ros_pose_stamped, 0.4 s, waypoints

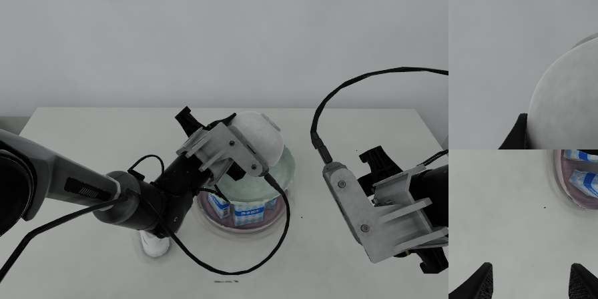R 258 -164 163, 42 18 -89, 80 39 46, 49. L 454 14 163, 88 -47 -2, -37 -67 -64, 6. Camera 15 26 527, 71 0 -70, 0 -100 0
right_pose: {position: {x: 0.2584, y: -0.1639, z: 0.1626}, orientation: {x: 0.520, y: 0.822, z: 0.193, w: 0.133}}
right_gripper: {position: 0.0491}
left_pose: {position: {x: 0.4540, y: 0.0140, z: 0.1628}, orientation: {x: -0.594, y: 0.398, z: -0.695, w: 0.073}}
left_gripper: {position: 0.0065}

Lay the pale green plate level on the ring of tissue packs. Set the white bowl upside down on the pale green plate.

right_pose: {position: {x: 0.2584, y: -0.1639, z: 0.1626}, orientation: {x: 0.519, y: 0.822, z: 0.193, w: 0.132}}
right_gripper: {position: 0.0503}
left_pose: {position: {x: 0.4541, y: 0.0139, z: 0.1602}, orientation: {x: -0.595, y: 0.399, z: -0.694, w: 0.073}}
left_gripper: {position: 0.0203}
